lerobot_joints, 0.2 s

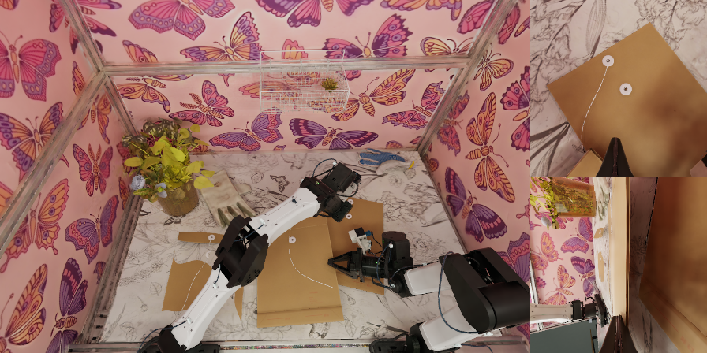R joints 9 91 14 36 -57 49, 234 -121 66, 27 90 -34, -2 -35 -94, 3. L joints -49 141 131 -46 0 1, 399 -155 110, 36 -41 -84, -76 -65 -1, 0. Camera -111 69 904, 63 1 -78, -1 -100 -2
{"right_j1.pos": 9.3, "right_j2.pos": 90.8, "right_j3.pos": 14.0, "right_j4.pos": 35.9, "right_j5.pos": -56.9, "right_j6.pos": 49.4, "right_grip.pos": 3, "left_j1.pos": -49.3, "left_j2.pos": 141.2, "left_j3.pos": 130.6, "left_j4.pos": -46.4, "left_j5.pos": 0.3, "left_j6.pos": 0.5, "left_grip.pos": 0}

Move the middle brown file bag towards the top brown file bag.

{"right_j1.pos": 9.6, "right_j2.pos": 92.7, "right_j3.pos": 14.1, "right_j4.pos": 36.8, "right_j5.pos": -56.6, "right_j6.pos": 48.6, "right_grip.pos": 0, "left_j1.pos": -48.0, "left_j2.pos": 140.2, "left_j3.pos": 128.0, "left_j4.pos": -44.7, "left_j5.pos": 0.7, "left_j6.pos": 1.2, "left_grip.pos": 0}
